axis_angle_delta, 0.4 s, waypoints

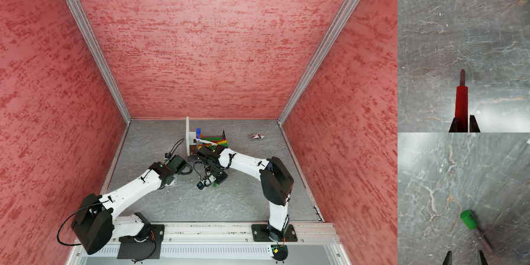R 233 -47 71, -2 -8 -100, 79 62 -6, 25. L 228 219 113, 42 25 -87, 7 -97 -24, 11. Camera -126 56 892, 64 -1 -77, 0 -100 1

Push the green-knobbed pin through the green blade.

right position: 0.0 0.0 0.7; rotation: -0.11 -0.31 -0.95 19.4; gripper: 2.5
left position: 1.1 1.2 5.0; rotation: -0.34 0.74 -0.58 14.1; gripper: 0.0
